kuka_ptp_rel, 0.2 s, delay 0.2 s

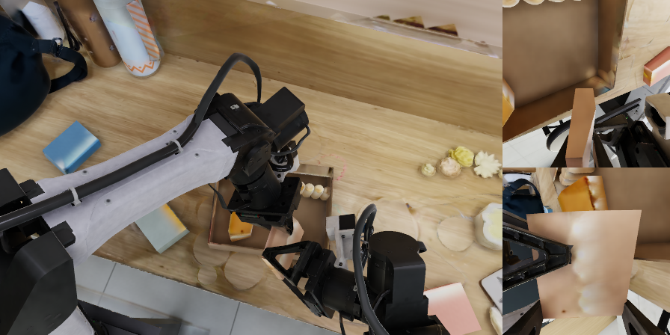R joints 23 68 25 -4 -46 59, 198 -23 107, 14 85 -50, -20 -47 -86, 72. L joints -31 106 82 -63 32 -32, 257 -11 111, -23 -47 -85, 7 -88 47, 17. Camera 110 -4 704, 36 11 -93, 29 -96 0

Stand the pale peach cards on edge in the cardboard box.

R: GRIP(90.0)
L: PTP_REL {A1 -0.18, A2 -0.05, A3 0.05, A4 0.08, A5 -1.15, A6 -1.46}
L: GRIP(0.0)
